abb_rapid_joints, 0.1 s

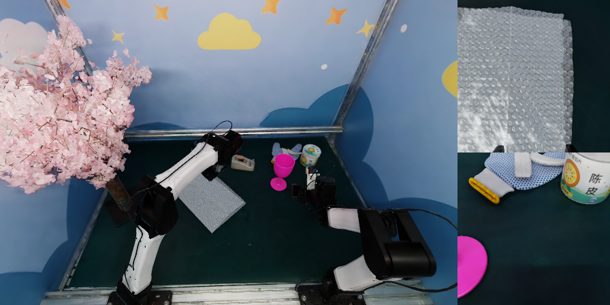R joints -2 86 27 27 0 -1, 385 -315 70, 85 -1 -53, 0 -100 1, 97. L joints -37 125 123 -77 -26 -82, 409 84 154, 39 26 -88, 70 -71 10, 40. Camera -125 17 812, 70 -1 -72, -3 -100 -1
T_ROB_R: MoveAbsJ [-1.5,85.8,26.8,26.9,-0.4,-1.2], vmax, fine, tool0;
T_ROB_R: g_MoveTo 97.5;
T_ROB_L: MoveAbsJ [-37.3,125.3,122.9,-77.5,-26.2,-81.9], vmax, fine, tool0;
T_ROB_L: g_MoveTo 40.2;

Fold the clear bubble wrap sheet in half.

T_ROB_L: MoveAbsJ [-37.4,125.6,123.5,-79.2,-26.5,-82.1], vmax, fine, tool0;
T_ROB_L: g_MoveTo 41.6;
